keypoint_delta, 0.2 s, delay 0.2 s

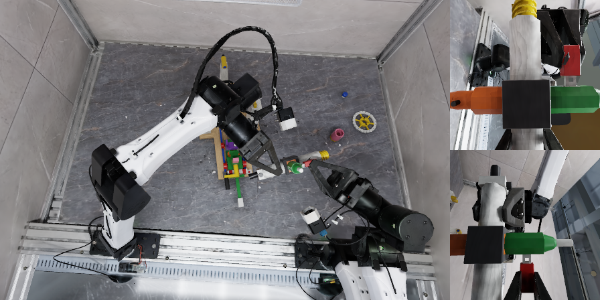R 193 501 149, -81 -20 55, -3 -92 -38, 13. L 119 543 153, 69 25 -68, -3 -93 -38, 26. Camera 829, 1 94 34, 100 -1 0

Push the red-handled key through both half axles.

R499499498495488488496512498 L499500500501512505500486495
